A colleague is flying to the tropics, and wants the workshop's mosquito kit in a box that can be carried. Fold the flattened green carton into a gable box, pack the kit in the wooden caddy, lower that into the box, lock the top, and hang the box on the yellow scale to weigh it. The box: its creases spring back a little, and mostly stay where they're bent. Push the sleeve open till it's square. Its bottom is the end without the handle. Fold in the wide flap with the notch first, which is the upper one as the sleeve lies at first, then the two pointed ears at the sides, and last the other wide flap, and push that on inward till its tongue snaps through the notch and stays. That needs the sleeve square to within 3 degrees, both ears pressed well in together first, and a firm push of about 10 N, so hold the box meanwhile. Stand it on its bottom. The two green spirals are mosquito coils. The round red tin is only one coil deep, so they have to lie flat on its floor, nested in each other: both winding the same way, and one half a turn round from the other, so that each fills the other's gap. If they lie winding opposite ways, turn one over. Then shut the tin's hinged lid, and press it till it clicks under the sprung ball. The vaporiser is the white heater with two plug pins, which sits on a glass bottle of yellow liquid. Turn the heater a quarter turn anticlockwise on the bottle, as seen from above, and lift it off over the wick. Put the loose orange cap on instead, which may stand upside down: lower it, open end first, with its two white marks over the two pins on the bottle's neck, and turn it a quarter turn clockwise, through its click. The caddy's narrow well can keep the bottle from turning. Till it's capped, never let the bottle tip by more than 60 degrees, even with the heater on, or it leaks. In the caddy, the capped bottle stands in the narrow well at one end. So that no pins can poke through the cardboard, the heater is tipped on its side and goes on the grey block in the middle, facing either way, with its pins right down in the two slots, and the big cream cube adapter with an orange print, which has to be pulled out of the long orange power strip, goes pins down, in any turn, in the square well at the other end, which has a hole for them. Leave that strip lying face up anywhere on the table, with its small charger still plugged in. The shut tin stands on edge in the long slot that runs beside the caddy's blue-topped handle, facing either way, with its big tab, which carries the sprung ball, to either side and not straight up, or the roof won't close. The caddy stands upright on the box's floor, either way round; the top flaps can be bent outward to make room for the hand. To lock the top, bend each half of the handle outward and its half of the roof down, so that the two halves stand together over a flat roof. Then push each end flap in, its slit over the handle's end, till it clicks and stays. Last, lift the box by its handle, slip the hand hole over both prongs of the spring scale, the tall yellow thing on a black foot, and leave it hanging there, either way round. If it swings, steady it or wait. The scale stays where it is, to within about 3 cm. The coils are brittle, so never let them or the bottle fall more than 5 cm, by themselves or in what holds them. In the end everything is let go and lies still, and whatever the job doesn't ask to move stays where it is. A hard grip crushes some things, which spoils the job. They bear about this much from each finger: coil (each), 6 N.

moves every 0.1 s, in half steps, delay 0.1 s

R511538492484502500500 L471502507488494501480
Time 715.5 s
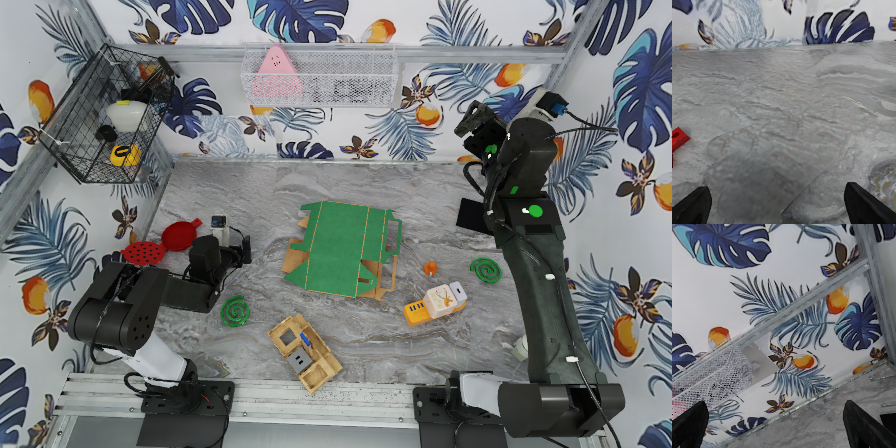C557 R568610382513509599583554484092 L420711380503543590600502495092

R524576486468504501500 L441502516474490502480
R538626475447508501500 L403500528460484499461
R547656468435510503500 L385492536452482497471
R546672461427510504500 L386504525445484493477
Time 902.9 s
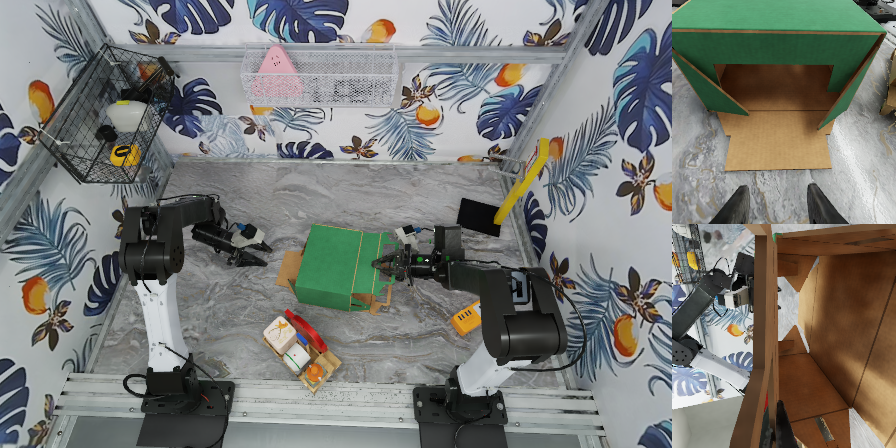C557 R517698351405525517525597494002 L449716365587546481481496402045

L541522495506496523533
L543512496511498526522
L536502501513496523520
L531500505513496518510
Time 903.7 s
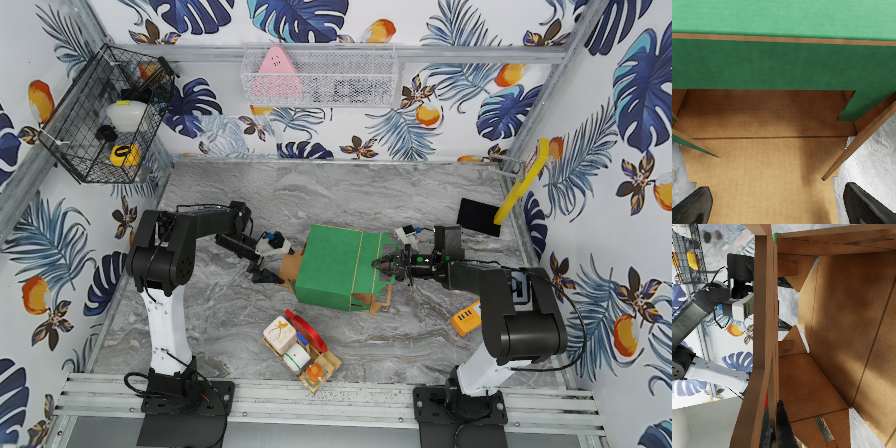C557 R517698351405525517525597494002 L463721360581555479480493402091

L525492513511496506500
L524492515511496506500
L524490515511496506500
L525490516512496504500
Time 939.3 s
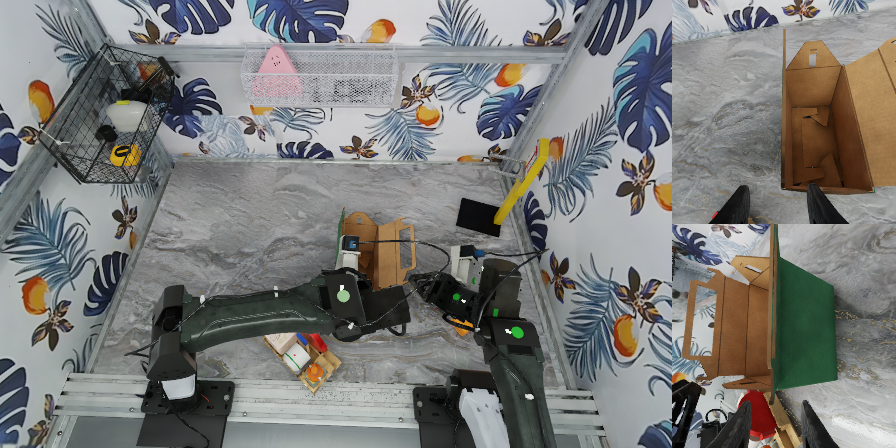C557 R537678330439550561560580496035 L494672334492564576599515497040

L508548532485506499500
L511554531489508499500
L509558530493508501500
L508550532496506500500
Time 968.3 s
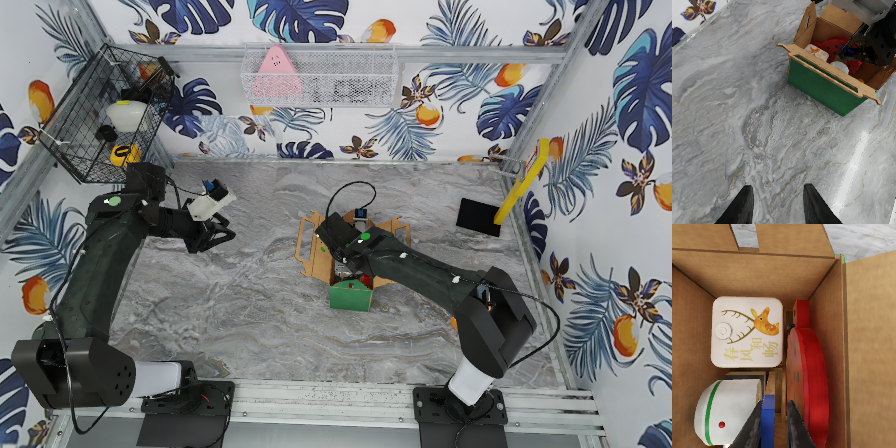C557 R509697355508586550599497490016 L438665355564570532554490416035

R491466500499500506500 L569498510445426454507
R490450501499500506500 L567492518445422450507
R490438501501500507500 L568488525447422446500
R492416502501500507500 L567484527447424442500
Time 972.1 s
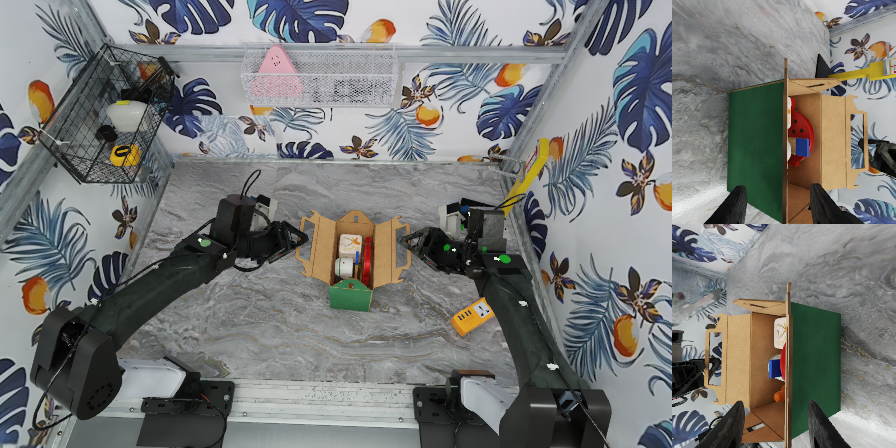C557 R535675352435555553562578495044 L474682357572558539564423498045

R503512520500506496500 L510476524509496496500
R509510514499506497460 L505468521512496495460
R510510510499506497460 L504468518509498496460
R509512509497506496476 L503470515509498496476
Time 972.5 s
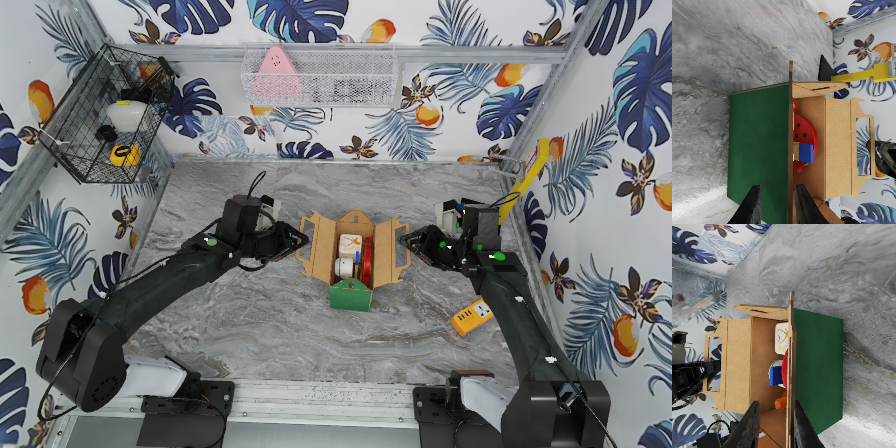C557 R533675354436555554563578495013 L475683358571558539564423498013

R508512507497504496500 L501472514506498497500
R506508506 L501474514506496497500
R506506506 L501478512505498498500
R493496505500502496498 L511474508
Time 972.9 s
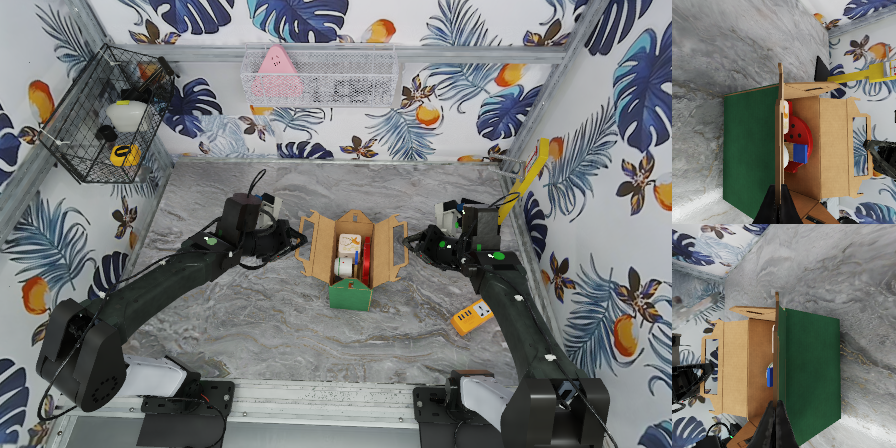C557 R534676354437555554563578494002 L476681358572557540563422497002

R480486503499502493498 L522468505505498503498
R469478504500502491498 L532466504505498507498
R463472505499502493498 L537470504504498509498
R460472503499502493498 L538478502504498509498
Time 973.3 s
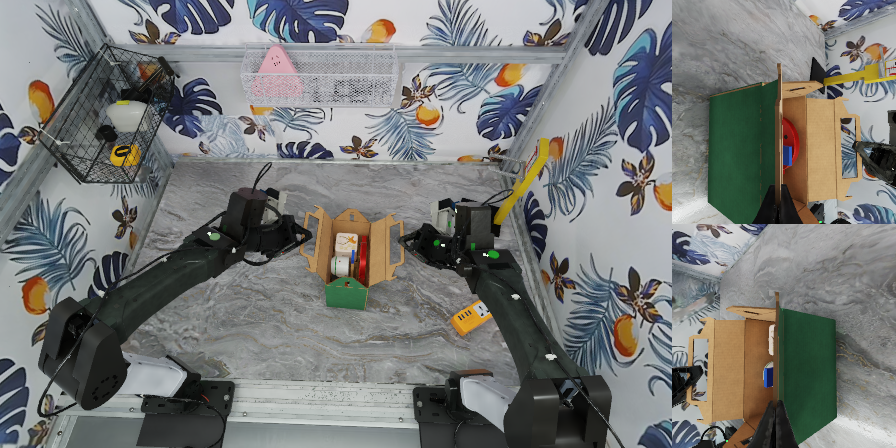C557 R531675355439558554566575494002 L480677359571558540565424496002

R458476502499502493498 L538482500505498507498
R456486501498502492498 L543486500503498506498
R458494502498502492498 L546488500504498505498
R460506503499502490498 L548492499504498505498
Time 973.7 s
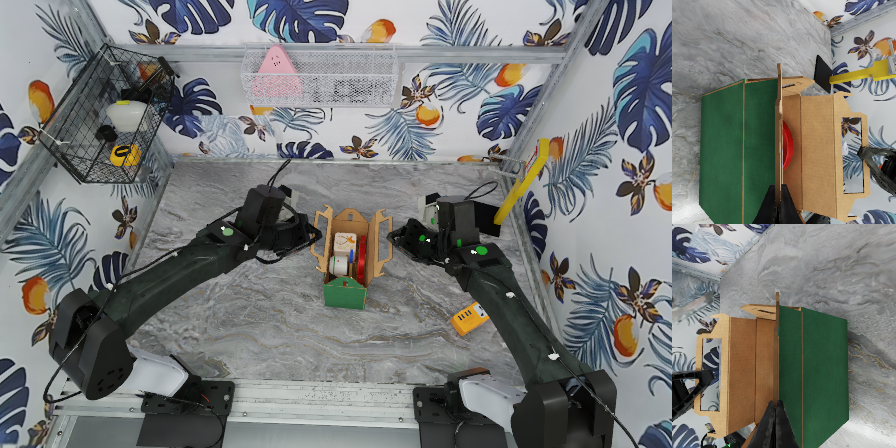C557 R524672356441559555568573494002 L486677359567562541570428496002

R461512501497502489498 L548496499505498503498
R465522502498500487498 L548504499504498502498
R470528502498502487498 L547512501504500502498
R474532502498502487498 L543518500505500503498
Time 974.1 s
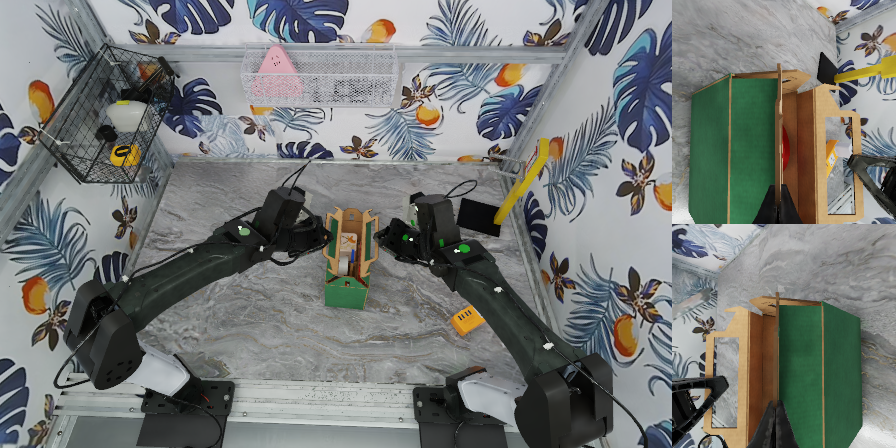C557 R516674356442561554570571494002 L492678358563565542573432496002

R478536499498502487498 L541522499505500503498
R482524499499502490516 L537508499504500500516
R489512499498502492516 L532494499504500497516
R492502498498502495530 L530484500505502496530
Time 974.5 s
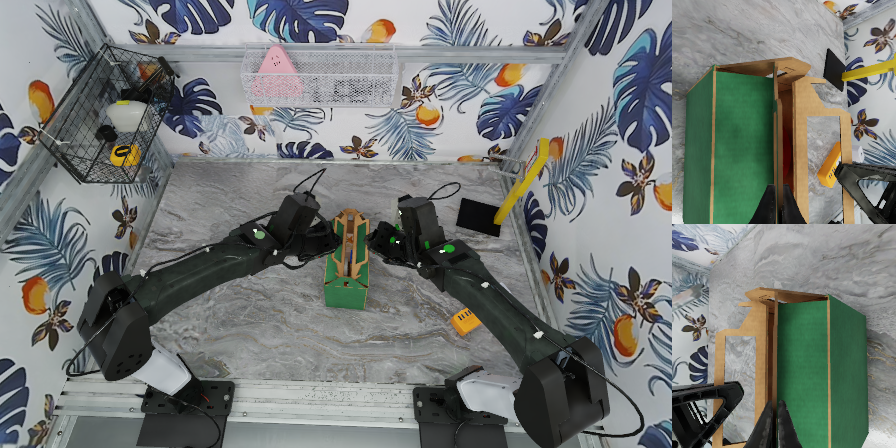C557 R512677356445564554573568494011 L497681358561567542575434495011

R491492500499502497518 L519492499500500500519
R491488500498502499510 L509508496498500504510
R495488502 L504520493495500504500
R510472490 L485512481494500506500
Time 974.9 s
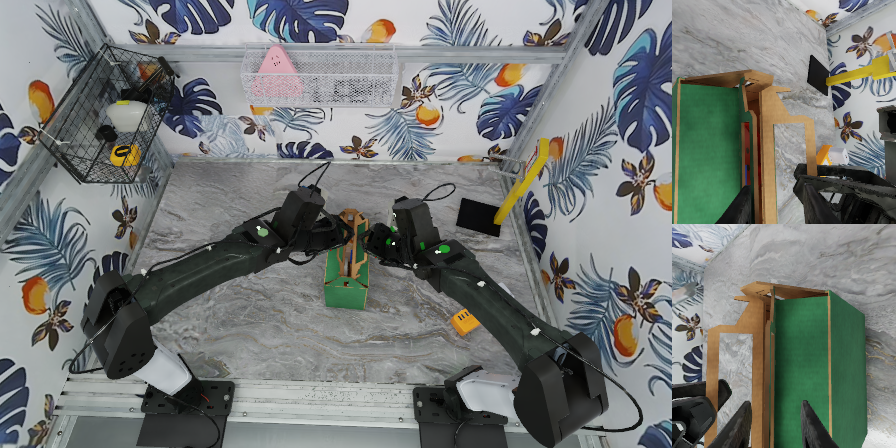C557 R511679356447565553575566493035 L500676359564563545572431493035

R521456477 L471498473494500506500
R530444469 L460486465494502506500
R532434465 L452476458494502506500
R525446475 L460486465494502506500
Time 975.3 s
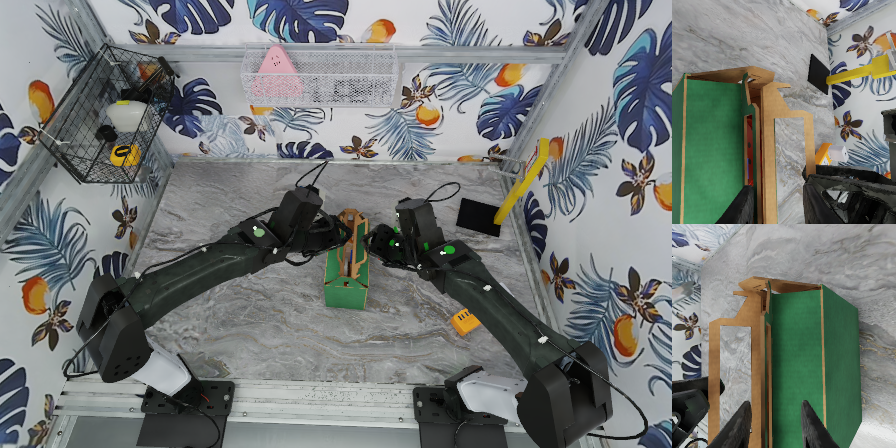C557 R513676354448566553575566492035 L498673357564563544572431493035

R512468482 L474506472493502508500
R503482486 L483524482493502510500
R501484489 L485526485493502508500
R500482491 L487524486493502508500
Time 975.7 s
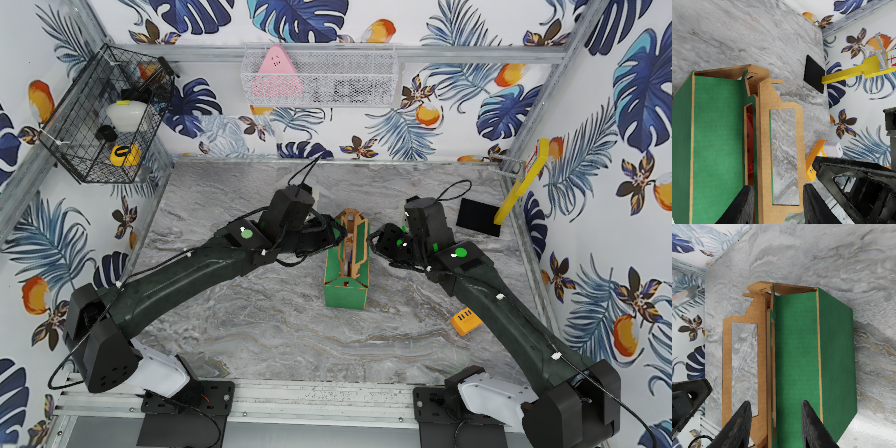C557 R516673352448566554575566491035 L496670355564562545572431493035

R499480493 L487524486494502506500
R500480496 L489522487494502506500
R501482498 L491518488495502504500
R501488498 L493508492
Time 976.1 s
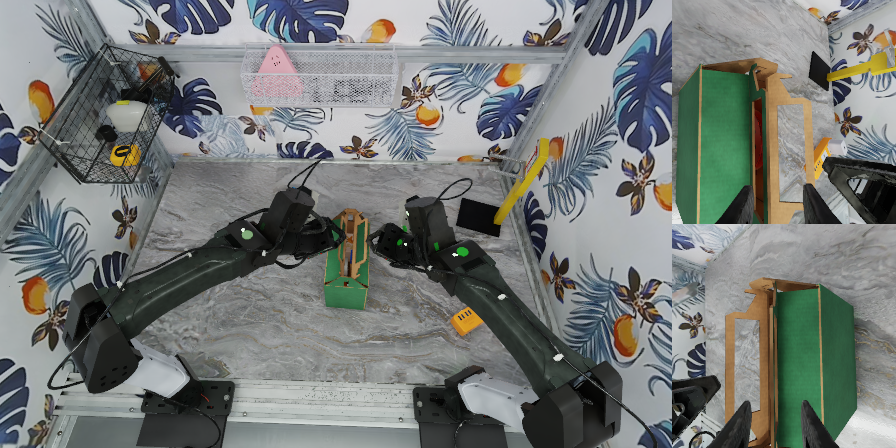C557 R516671351447566553575566492035 L495672354563565543574433495035

L496500495
hold
hold
hold
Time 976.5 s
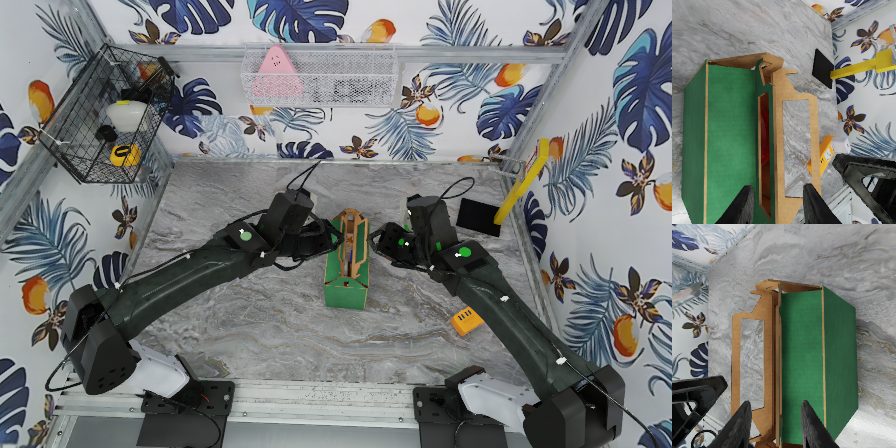C557 R516670351447566554574566493035 L494672353562566543574433495035

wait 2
L473504524495508497500
L444506545491514495500
R485500510492500482521 L456516581475534482480
R473496517483500464521 L492524595462558468480
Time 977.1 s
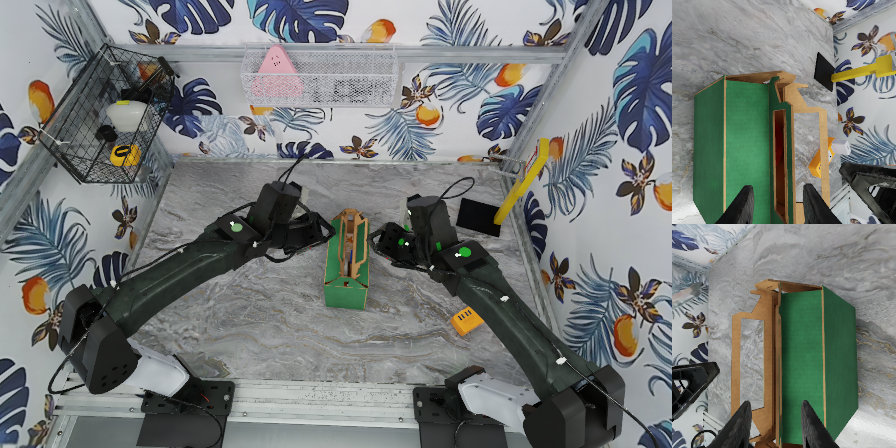C557 R516670351447566553575566492040 L487673359564566540573432496030

R455498528474498438537 L530528605455574449480
R456518526467500421526 L543530593453580431490
R472536519468500408523 L539518575458574418490
R491546509470498400510 L536500567463566408500
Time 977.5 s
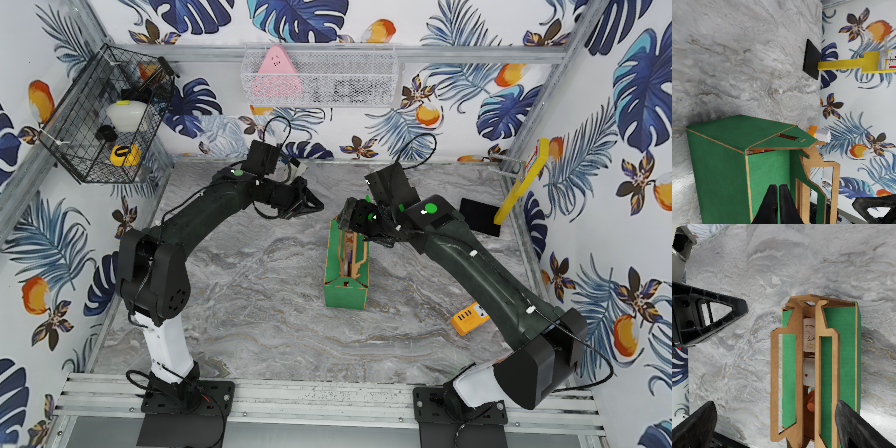C557 R503663358461580546588547492083 L486680383583555509555417496001

R514546496474498409506 L547492527473548424500
R525538491479496421500 L559488496482534445500
R542536482484500441500 L549480476488522467500
R544528481488502459500 L540478481494518477500
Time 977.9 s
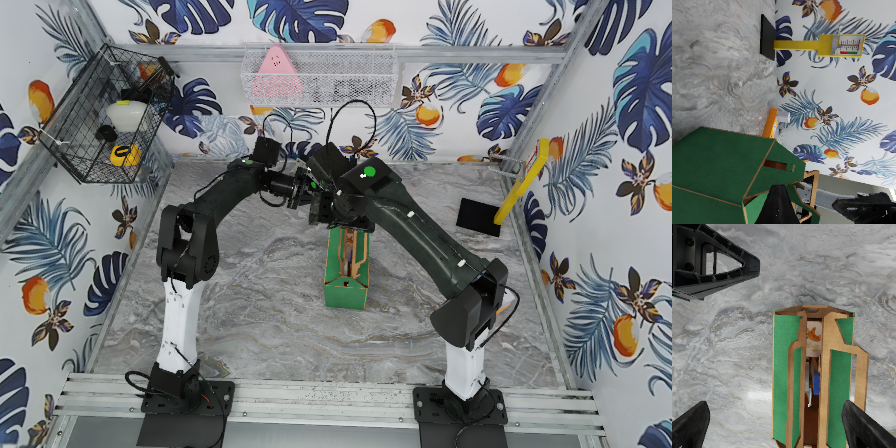C557 R496666362489592538599514493090 L491683391596526488526403500000

R538526480490502472500 L523490487494512486500
R527522487493502478500 L513500493493508492500
R517518493495500484500 L509506496494506494500
R514518496496500486500 L509508496493504496500
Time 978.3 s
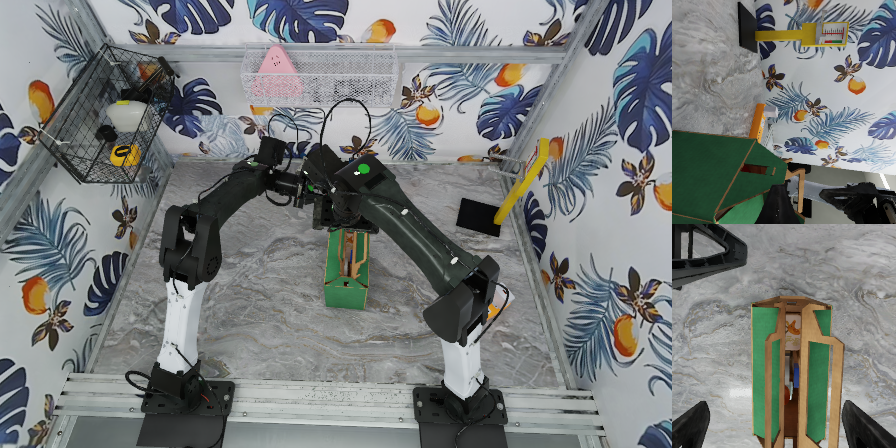C557 R500667360498594535600505492090 L494680390597520484520402498000

R509516496497500489500 L508510498493504496500
R504514497498500492500 L508512498495504497500
R501512498 L506514497
R500508500 L505506498
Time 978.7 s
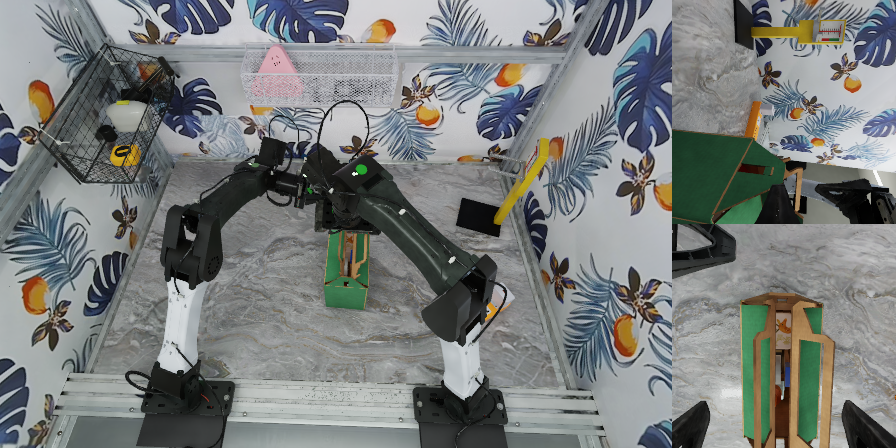C557 R501668360503594534600500492090 L495681389597517482518402501000

R500504500 L503498499
L500492500
L500492500
L500494500
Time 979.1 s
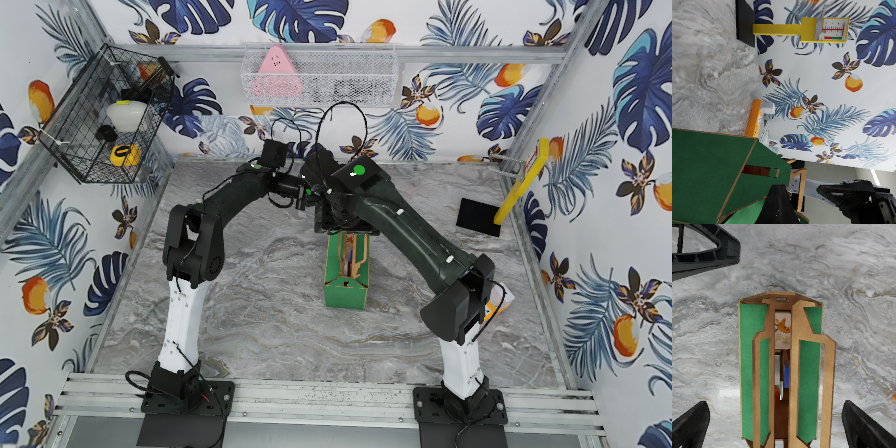C557 R501669360504594534600499492090 L495682389597517481518402501000

L500496500
L500496500
L500496500
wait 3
R513510493
R525518488500502500500
R525528488
R513516498509502509500
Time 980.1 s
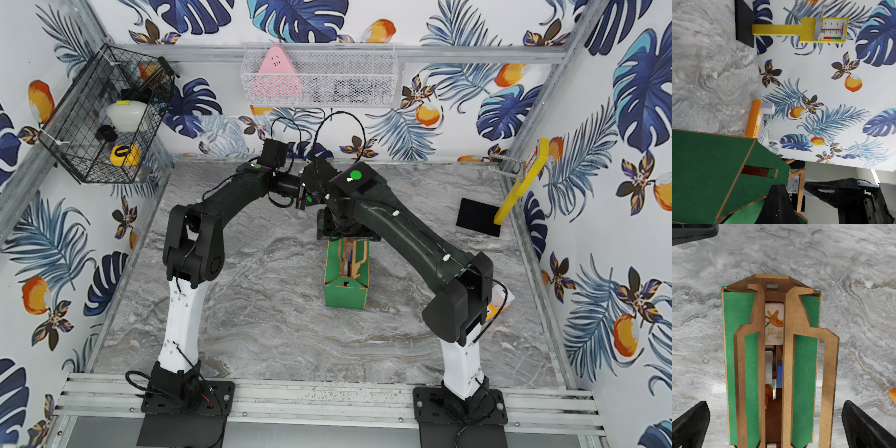C557 R503675357508595529600494493090 L495682389597517481517402501000

R498516508514502512500
R490524515513502514500
R487514516512502511500
R484508517512502511479
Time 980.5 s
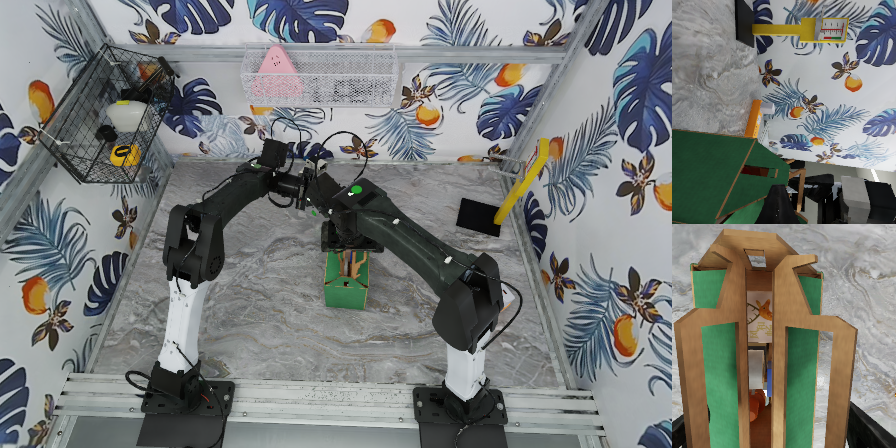C557 R505683355509595528599493493090 L495682389597517481517402501000

R482502517512502511479
R488498514510502510489
R490492510509502509483
R492486507509502509483
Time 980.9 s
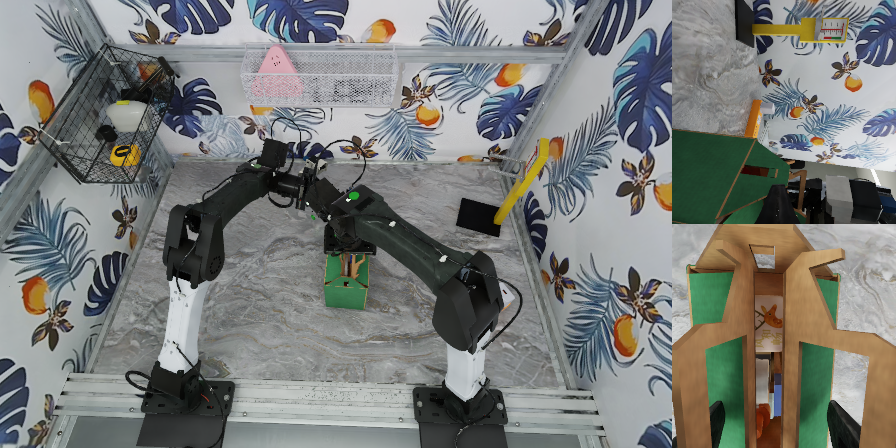C557 R503687357507595530600495493067 L495682389597517481517402501000

R493486505508502507477
R495486502506502506486
R495486502506502506478
R495486502504502505485
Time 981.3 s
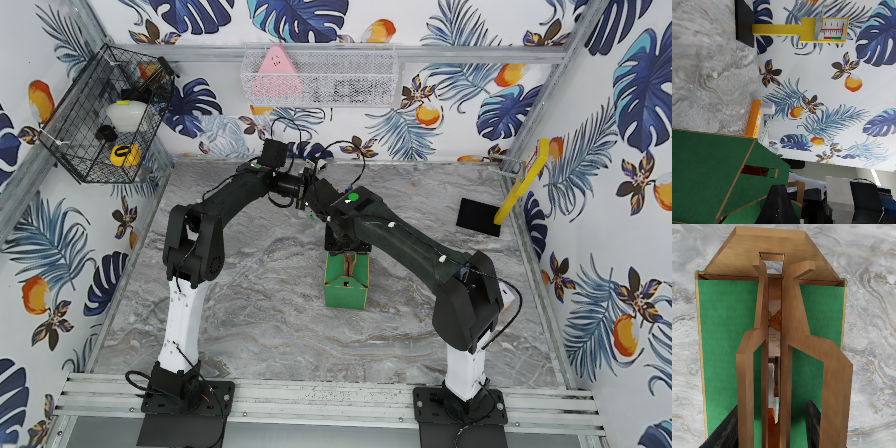C557 R503687358506595532600496492037 L495682389597517481517402501000

R495494502504502505492
R496502500504502505500
R496506500504502505500
R496508500504502505500
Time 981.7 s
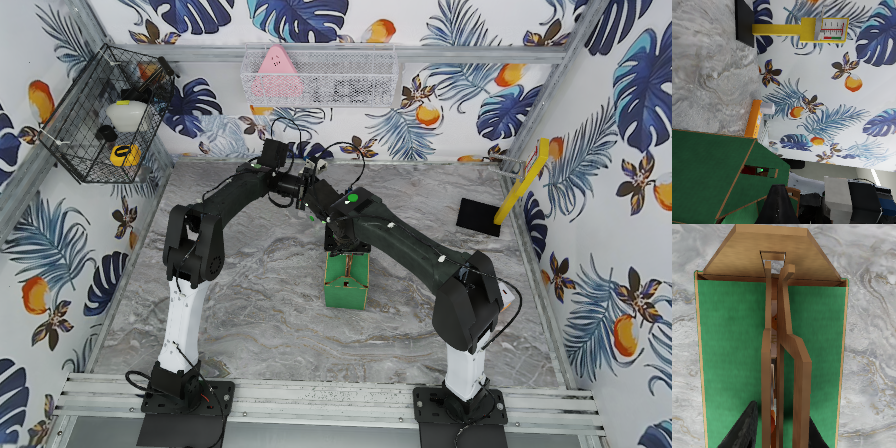C557 R502688358506595532600496492026 L495682389597517481517402501000

R496506500503502506500
R497506501503502506500
R497502501503502506500
R497498501503502506500
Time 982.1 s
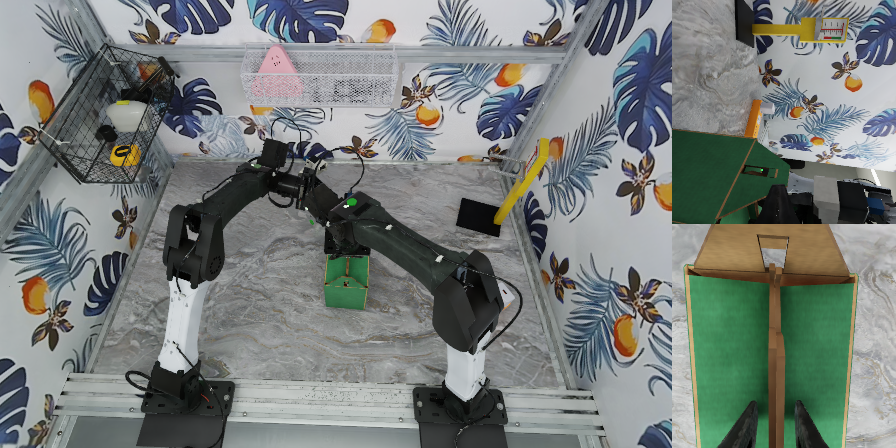C557 R502691358506594533600496492026 L495682389597517481517402501000

hold
R497498501502502505473
R497498501502502505473
R496498500500502504491
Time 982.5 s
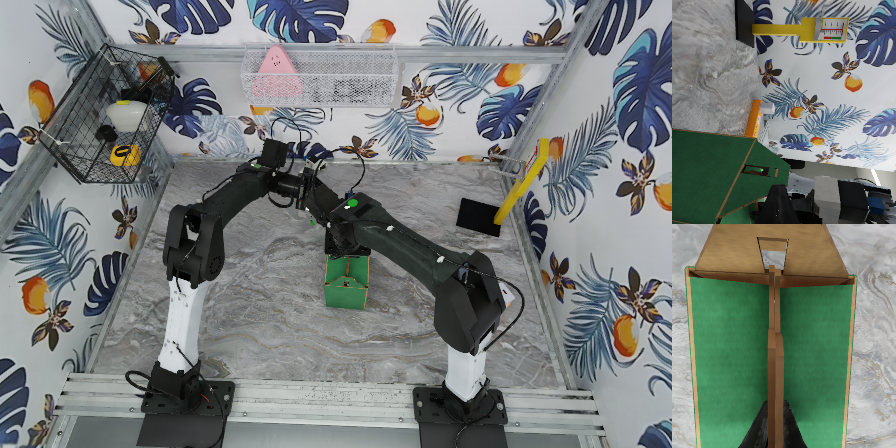C557 R502691358506594534600497492007 L495682389597517481517402501000

R499498497500502504495
R499498497501502503495
R499498497499502502495
hold
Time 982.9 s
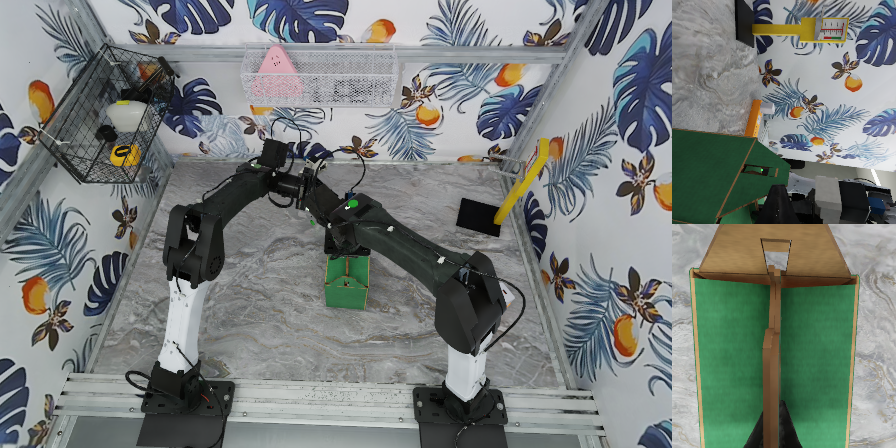C557 R502691358505594534600498492005 L495682389597517481517402501000

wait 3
L519500490
L539502482
L554506472
L560506473
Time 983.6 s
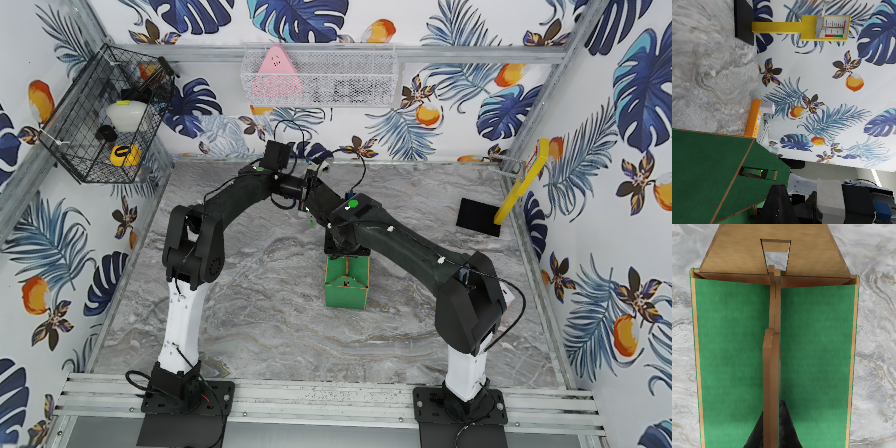C557 R502691358505594534600498491005 L499682387597517480518402501000

L539504478
L516502483
L498500483503494499500
L494502481503494499500
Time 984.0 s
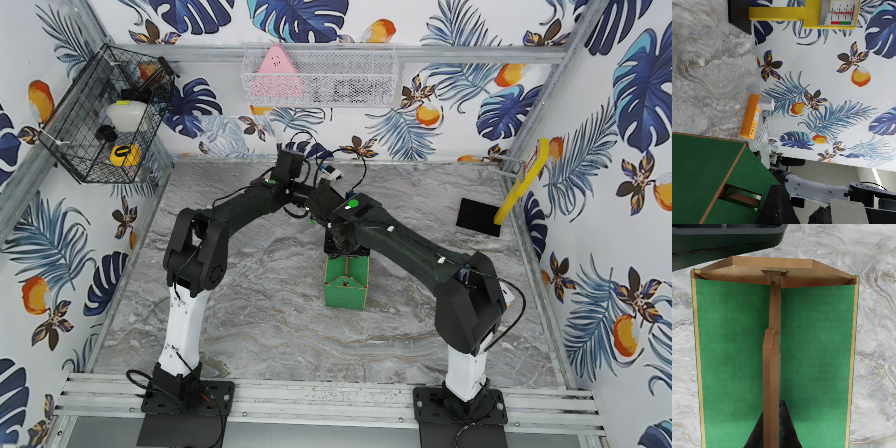C557 R502690358505594534600499490005 L505683381596518479518402501000

L495506479
L498512478
L501516480
L501518482
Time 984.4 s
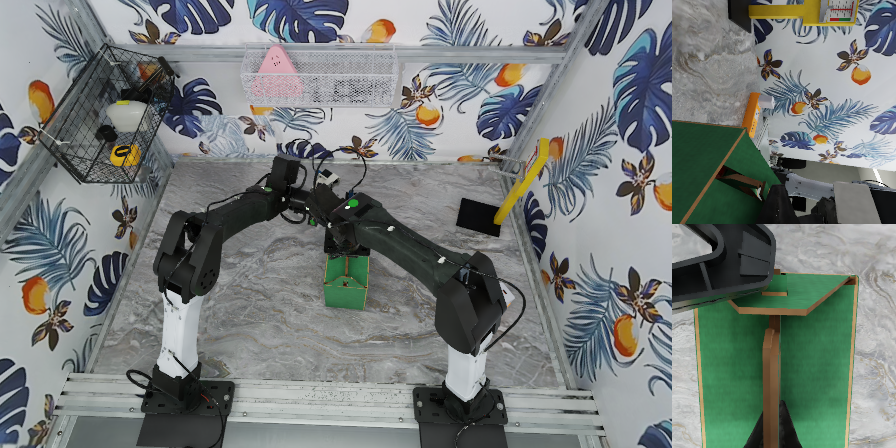C557 R502690358505594534600499490005 L504683377597518481518402501000

L501514489
L501514494
L504508509
L506504523
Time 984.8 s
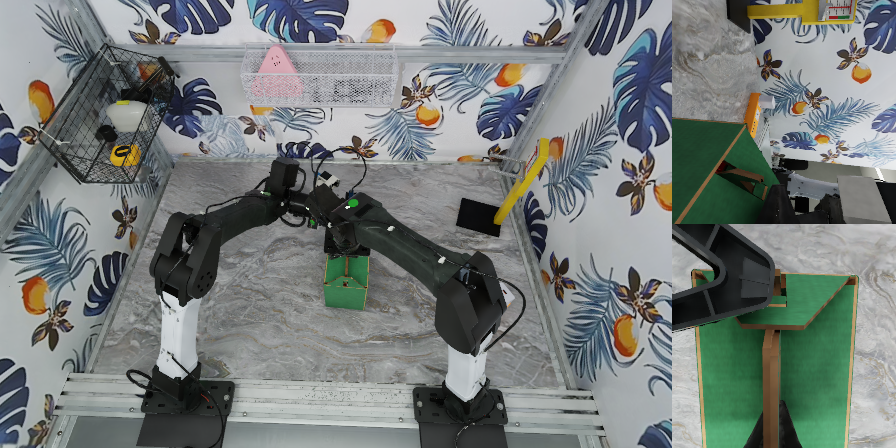C557 R502690358505594534600499490005 L504683376597517482517402499000

L492498532
L477502538496498500500
L443526526492496502500
L413540519486494504500
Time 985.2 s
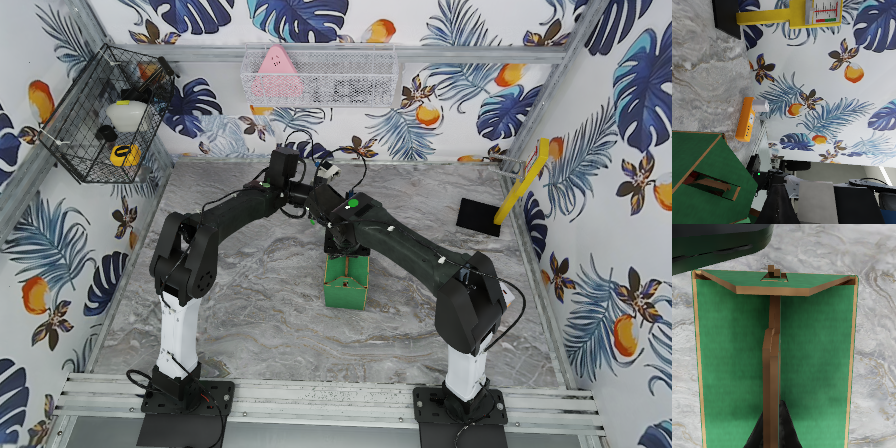C557 R502690358505594534600499490005 L504677378597517483516401495000

L410538511487494502500
L419528499488496501500
L452514488494502499500
L478500486497504496500
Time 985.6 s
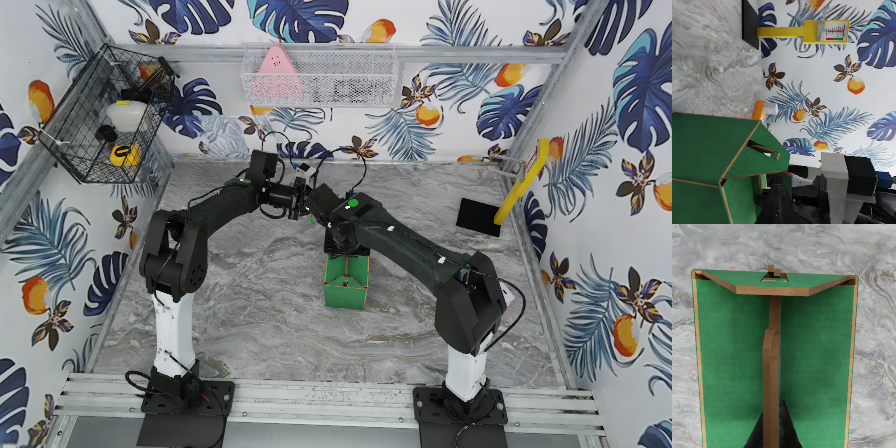C557 R502690358505594534600499490005 L490682383597519488519402501000

L492498485498506495500
L495498488497504496500
L496502491496504495500
L496504491496504495500
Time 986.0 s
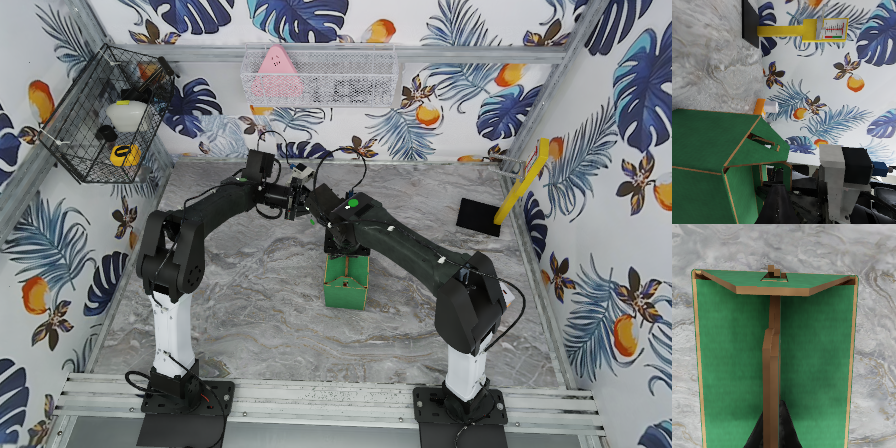C557 R502690358505594534600498490005 L489681382597519488519402500000

L495504493
L496502498
hold
hold
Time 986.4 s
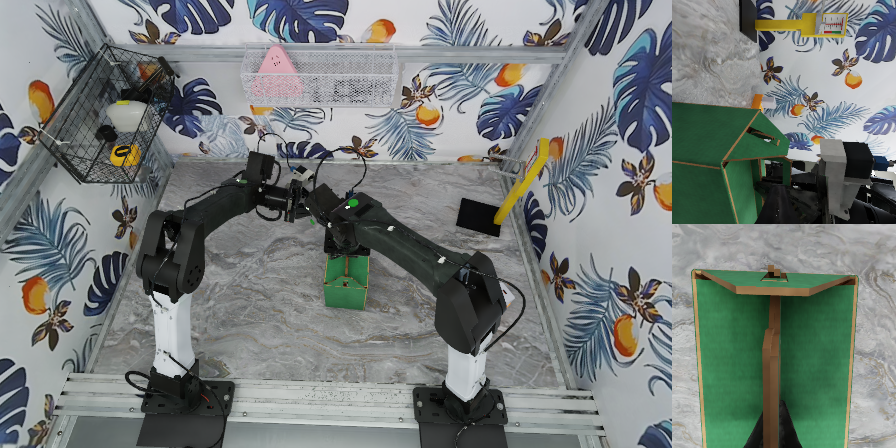C557 R502690358505594534600498490005 L489681380597517486518402502000

hold
hold
hold
L487504470500482500500
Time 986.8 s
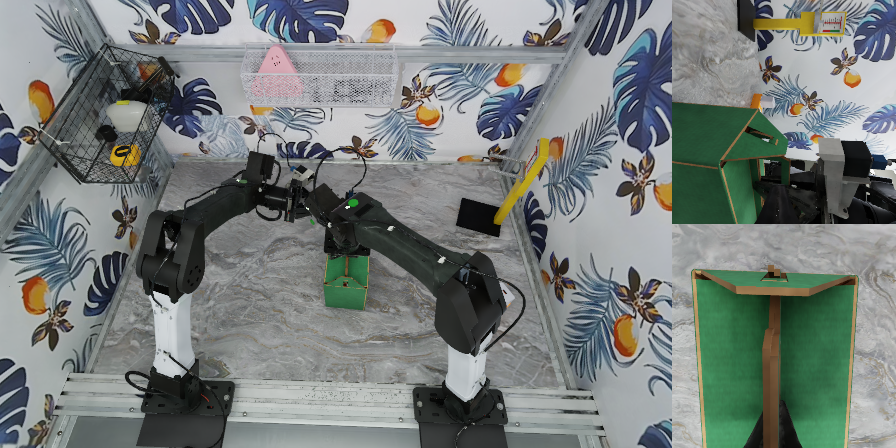C557 R502690358505594534600498490005 L489681380597517485517401501000

L471506439500466500500
L458500414500448500500
L457470432514438499500
L467460439521430495500
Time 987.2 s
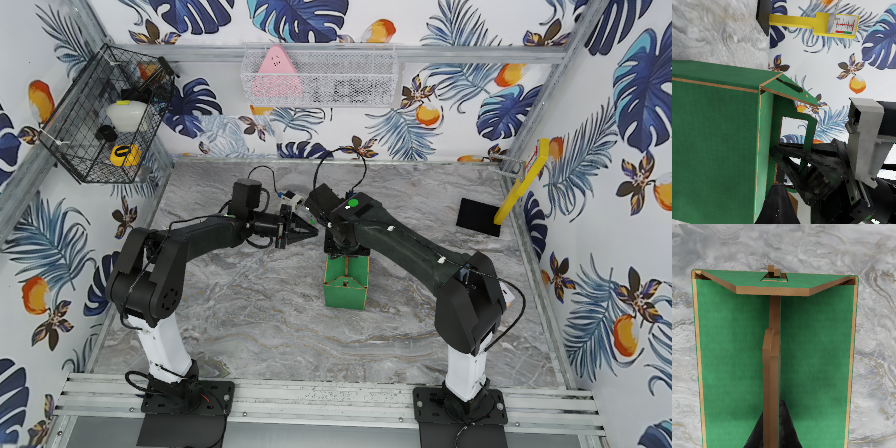C557 R502690358505594534600498490005 L482687364598519497519402511000

L477464438519428494500
L495474434514430494500
L504476434510430494500
L508478439507428495500
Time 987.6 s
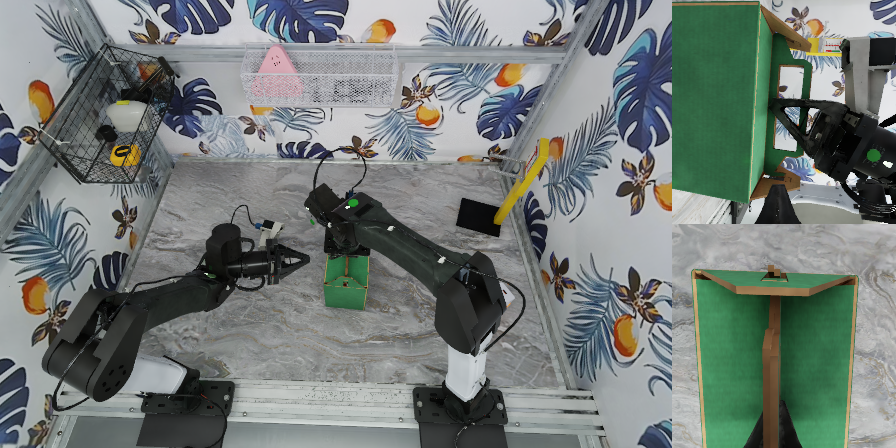C557 R502690358505594534600498490005 L480684344595519523517402509000

L504484438506424494500
L506492455500424496500
L509502471496422498500
L516512513493428501500
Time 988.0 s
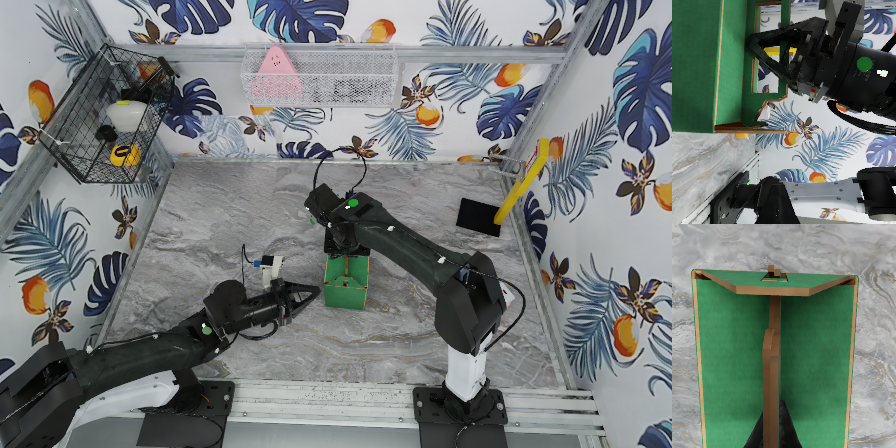C557 R502690358505594534600498490005 L487680324590513541512401505000

L522516539494436503500
L528504563497446501500
L544476558504458493500
L547460548507470488500
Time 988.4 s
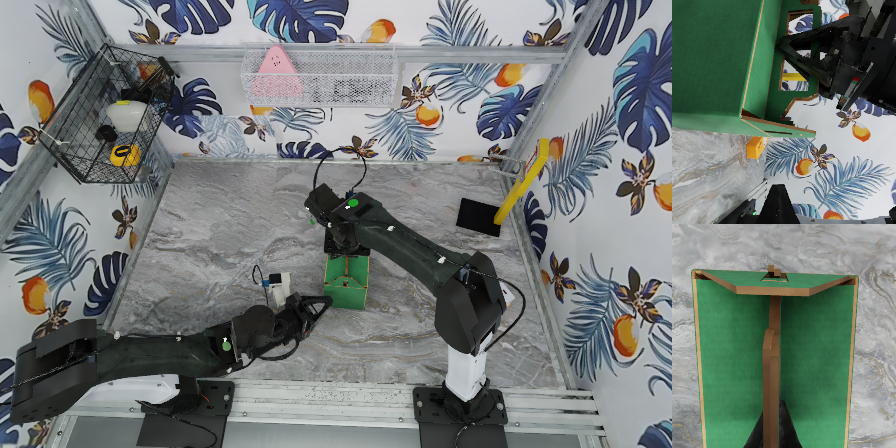C557 R502690358505594534600498490005 L493686324579521558517402512000

L546466545505476487500
L527476546503480490500
L515482549502484492500
L505488550502486492500
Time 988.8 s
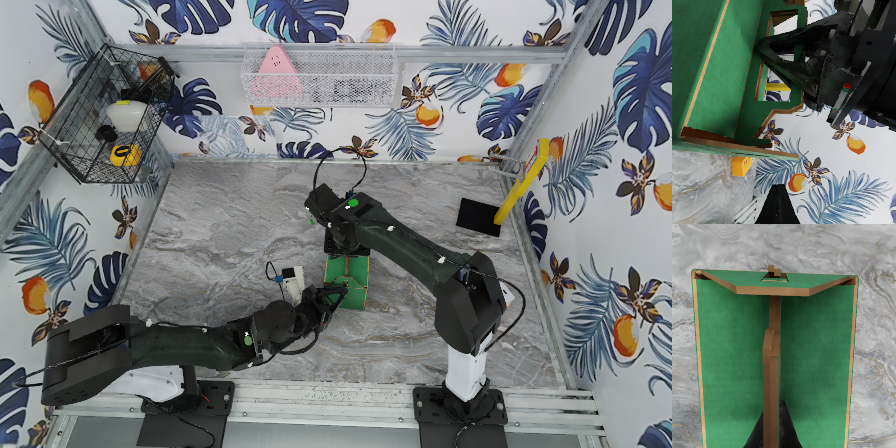C557 R502690358505594534600498490005 L500683328576518563514402511000

L502492551503488495500
L506498544503492495500
L509498539503494495500
L510500537503494495500
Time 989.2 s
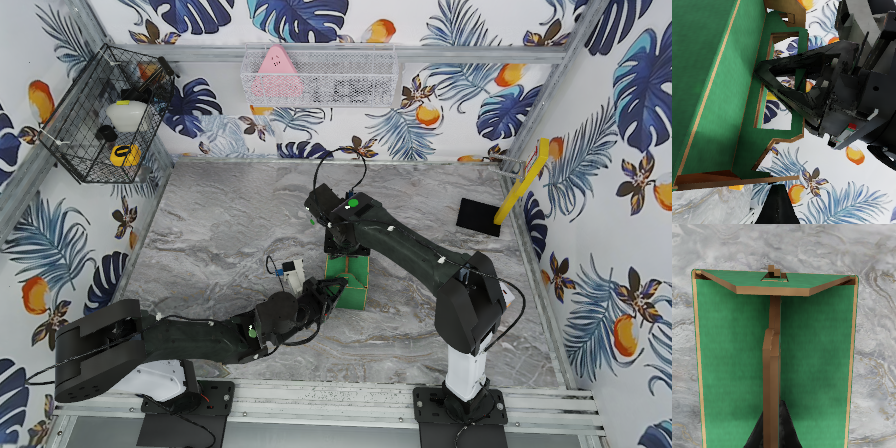C557 R502690358505594534600498490005 L500684334574517565512401512000

L507506538501494498500
L505508528502494501500
L505504521
L503494499503494499500
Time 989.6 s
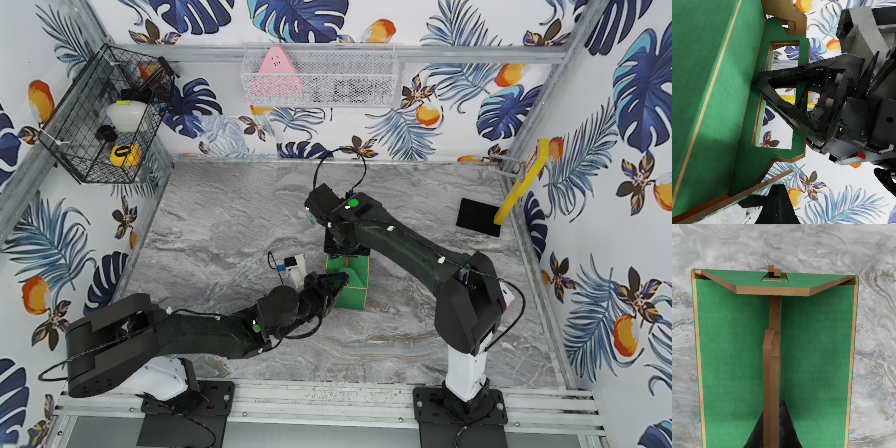C557 R502690358505594534600498490005 L501685337574516566511401512000

L500486484502494501500
L491482470502492501500
L478478461502492501500
L457486458501488503500
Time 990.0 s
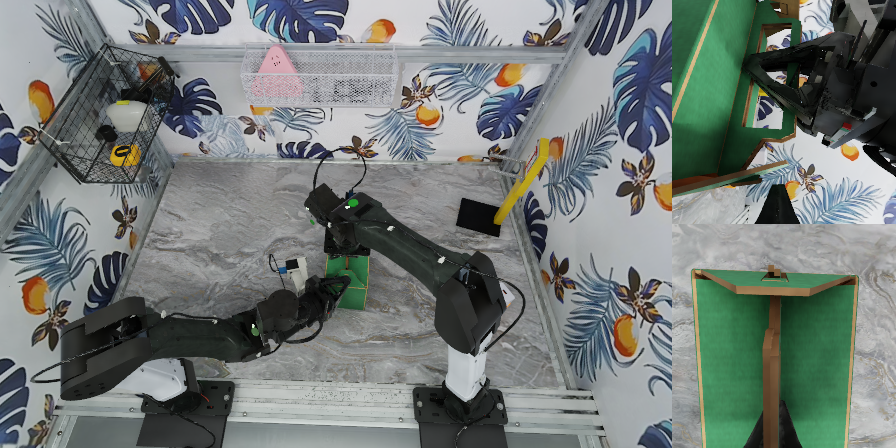C557 R502690358505594534600498490005 L502681333576514564510401510000

L440502459499486506500
L440510463496486507500
L444512470496484507500
L461518488496484507500
